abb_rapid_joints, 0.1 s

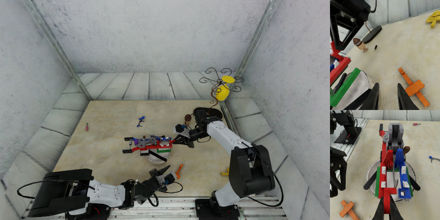R joints 9 93 65 -54 -60 -81, 270 -110 166, -8 86 -50, 100 8 -2, 8. L joints -82 98 28 52 -33 17, 147 -81 108, 65 -71 -26, -74 -51 -44, 23. Camera -55 -55 792, 66 -1 -75, -1 -100 0
T_ROB_R: MoveAbsJ [9.5,93.2,64.7,-54.3,-60.2,-80.7], vmax, fine, tool0;
T_ROB_R: g_MoveTo 7.6;
T_ROB_L: MoveAbsJ [-81.5,98.4,28.2,52.1,-32.9,17.0], vmax, fine, tool0;
T_ROB_L: g_MoveTo 23.3;

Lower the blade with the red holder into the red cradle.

T_ROB_R: MoveAbsJ [9.7,93.7,64.1,-53.4,-60.0,-80.5], vmax, fine, tool0;
T_ROB_R: g_MoveTo 0.0;
T_ROB_L: g_MoveTo 23.6;
